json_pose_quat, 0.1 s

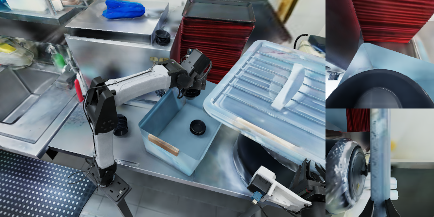R 225 -266 425, 93 36 -1, 0 1 100, 15. L 477 154 267, 74 27 -62, 41 -91 8, 87. Camera -94 -139 784, 53 41 -74, 61 -79 0
{"right": {"position": [0.225, -0.266, 0.425], "rotation": [0.399, 0.399, 0.587, 0.581], "gripper": 0.015}, "left": {"position": [0.477, 0.154, 0.267], "rotation": [0.054, -0.875, -0.207, -0.434], "gripper": 0.087}}

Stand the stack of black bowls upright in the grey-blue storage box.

{"right": {"position": [0.226, -0.267, 0.425], "rotation": [0.398, 0.400, 0.586, 0.581], "gripper": 0.000}, "left": {"position": [0.491, 0.157, 0.223], "rotation": [0.098, -0.870, -0.213, -0.433], "gripper": 0.046}}
